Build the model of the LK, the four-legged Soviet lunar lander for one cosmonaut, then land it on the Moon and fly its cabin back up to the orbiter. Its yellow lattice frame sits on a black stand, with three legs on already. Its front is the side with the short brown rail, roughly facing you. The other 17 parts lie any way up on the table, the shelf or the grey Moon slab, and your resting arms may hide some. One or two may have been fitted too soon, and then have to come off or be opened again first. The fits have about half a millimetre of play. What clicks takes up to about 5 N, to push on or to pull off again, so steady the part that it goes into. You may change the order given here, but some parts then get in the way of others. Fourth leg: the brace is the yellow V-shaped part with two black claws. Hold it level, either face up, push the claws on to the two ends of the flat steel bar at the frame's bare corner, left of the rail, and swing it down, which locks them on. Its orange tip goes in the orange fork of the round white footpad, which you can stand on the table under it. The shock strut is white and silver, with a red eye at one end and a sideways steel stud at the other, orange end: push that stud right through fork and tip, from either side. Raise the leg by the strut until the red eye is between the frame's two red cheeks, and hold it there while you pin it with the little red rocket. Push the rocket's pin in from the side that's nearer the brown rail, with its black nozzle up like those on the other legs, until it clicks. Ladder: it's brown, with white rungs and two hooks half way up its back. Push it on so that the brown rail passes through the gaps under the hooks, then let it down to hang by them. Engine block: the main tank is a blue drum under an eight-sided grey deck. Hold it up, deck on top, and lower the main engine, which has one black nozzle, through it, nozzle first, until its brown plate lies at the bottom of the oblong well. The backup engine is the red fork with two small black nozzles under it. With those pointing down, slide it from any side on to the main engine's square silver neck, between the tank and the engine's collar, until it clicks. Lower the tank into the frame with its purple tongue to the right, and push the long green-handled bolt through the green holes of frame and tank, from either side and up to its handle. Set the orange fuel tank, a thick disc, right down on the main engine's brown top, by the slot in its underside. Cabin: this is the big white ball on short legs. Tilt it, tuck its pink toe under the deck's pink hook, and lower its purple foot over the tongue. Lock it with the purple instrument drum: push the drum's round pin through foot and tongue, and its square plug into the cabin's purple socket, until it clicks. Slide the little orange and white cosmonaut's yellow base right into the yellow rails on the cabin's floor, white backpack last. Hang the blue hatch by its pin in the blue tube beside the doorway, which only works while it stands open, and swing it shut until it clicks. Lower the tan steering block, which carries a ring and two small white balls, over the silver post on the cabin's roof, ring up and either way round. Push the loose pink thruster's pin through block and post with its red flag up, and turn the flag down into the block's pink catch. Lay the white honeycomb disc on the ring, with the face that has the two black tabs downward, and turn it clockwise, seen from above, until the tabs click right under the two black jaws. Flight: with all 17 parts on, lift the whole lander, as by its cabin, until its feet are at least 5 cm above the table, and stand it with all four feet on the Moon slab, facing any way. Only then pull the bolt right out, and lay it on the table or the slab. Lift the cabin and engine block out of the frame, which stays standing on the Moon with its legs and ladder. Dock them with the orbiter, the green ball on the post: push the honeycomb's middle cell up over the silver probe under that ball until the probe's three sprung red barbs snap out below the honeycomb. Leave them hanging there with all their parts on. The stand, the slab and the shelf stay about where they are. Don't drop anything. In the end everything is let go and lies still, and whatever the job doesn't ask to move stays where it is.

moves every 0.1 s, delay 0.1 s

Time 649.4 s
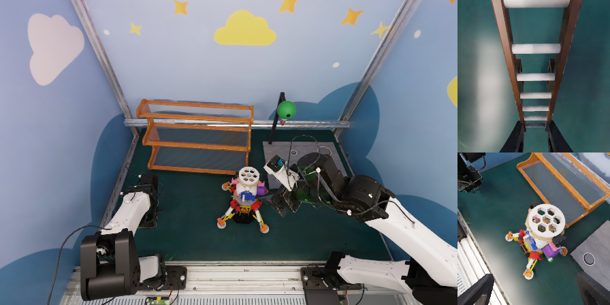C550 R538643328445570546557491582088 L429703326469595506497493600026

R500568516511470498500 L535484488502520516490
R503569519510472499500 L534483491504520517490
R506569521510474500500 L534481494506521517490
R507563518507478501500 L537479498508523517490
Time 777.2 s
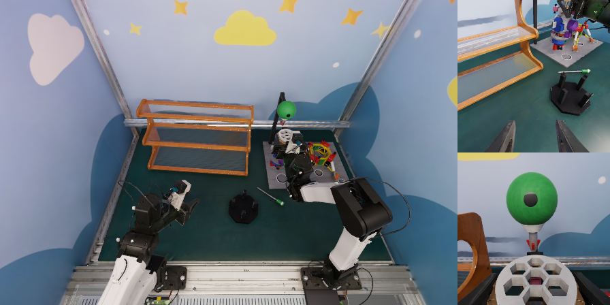C550 R565655400500485599600503501078 L474669337559534573578500437044

R496517501498500498490
R496518501497500498490
R496519501497500498490
R496519501497500498490
R496519501497500498490
R496519501497500498490
R496519501497500498490
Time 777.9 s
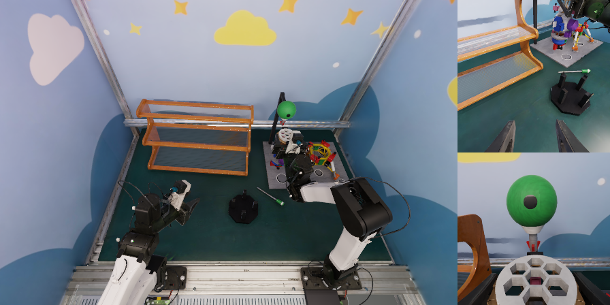C550 R565654401500484599600503501078 L474669337559534573578500437044

R496518501497500498490
R497513500498500498490
R498506498
R500502498
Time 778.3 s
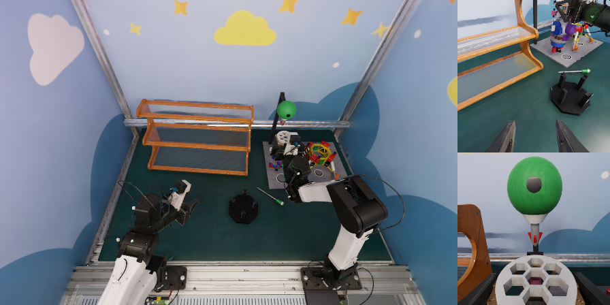C550 R564658401499487599600501501078 L474669337559534573578500437044

R500502498
R500503498
R500504498
R500504498
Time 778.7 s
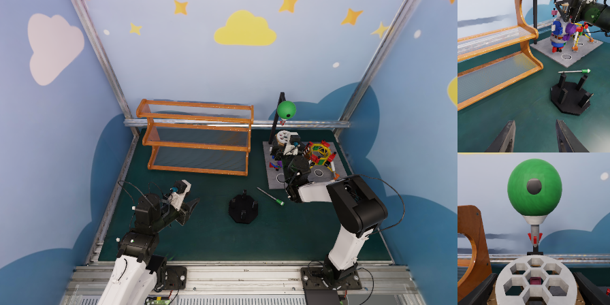C550 R564658401500486599600501501078 L474669337559534573578500437044

R500504498
R500505498
R500505498
R500505498
R500505498
R500505498
R500505498
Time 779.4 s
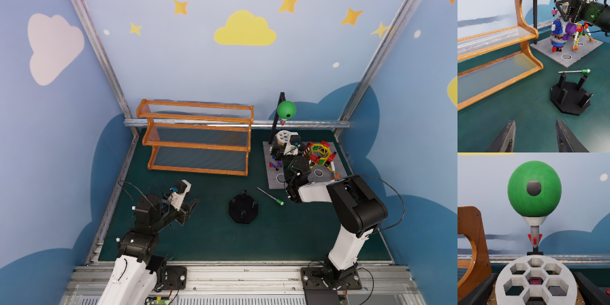C550 R564658401500486599600501501078 L474669337559534573578500437044

R500504499
R500503500
R500503500
R500502500
R500503500
R500503500
R500503500
R500503500
R500503500
R500503500
R500502500
R500502499
